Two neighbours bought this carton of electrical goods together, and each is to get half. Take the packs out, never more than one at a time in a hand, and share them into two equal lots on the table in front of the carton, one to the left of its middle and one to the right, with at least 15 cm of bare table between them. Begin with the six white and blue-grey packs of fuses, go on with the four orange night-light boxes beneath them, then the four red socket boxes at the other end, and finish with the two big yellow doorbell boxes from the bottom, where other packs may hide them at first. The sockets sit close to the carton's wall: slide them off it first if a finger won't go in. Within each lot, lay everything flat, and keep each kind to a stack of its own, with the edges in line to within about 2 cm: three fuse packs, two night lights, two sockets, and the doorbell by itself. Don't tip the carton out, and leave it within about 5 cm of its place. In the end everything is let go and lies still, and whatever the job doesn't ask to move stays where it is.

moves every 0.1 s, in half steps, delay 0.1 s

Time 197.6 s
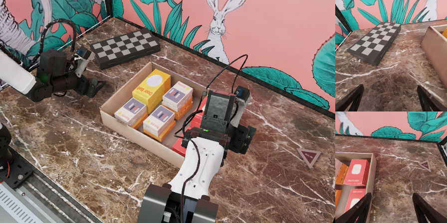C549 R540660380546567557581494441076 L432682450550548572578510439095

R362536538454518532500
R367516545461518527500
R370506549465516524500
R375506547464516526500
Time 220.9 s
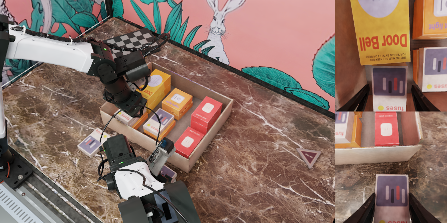C549 R494688355538581544578497438057 L468681411516596523580501440074

R496514500494498503500
R496512500495498504500
R496508500
R497502501
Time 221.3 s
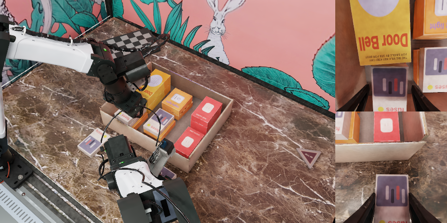C549 R494690355537582543579497438057 L468682411517596523580501440074

hold
hold
hold
R500500500500500500519 L500498500500500500494
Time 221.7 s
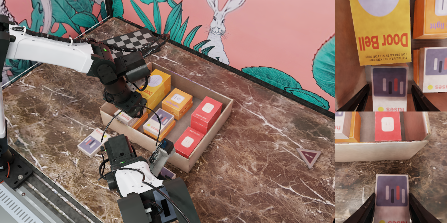C549 R493690355536583543579497439057 L468682411517596523580501440074

R500500500500500500519 L500498500500500500494
R500500500500500500512 L499498502500500500489
L500498500500500500489
L500500500500500500489
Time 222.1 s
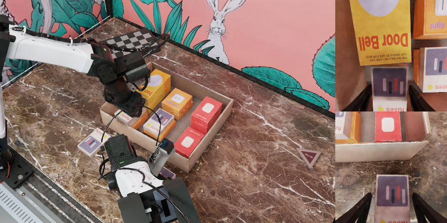C549 R493690356536583543579498439075 L468682411517596523580501440063

L500498500500500500489
L500500500500500500489
L500498500500500500494
L500498500500500500494
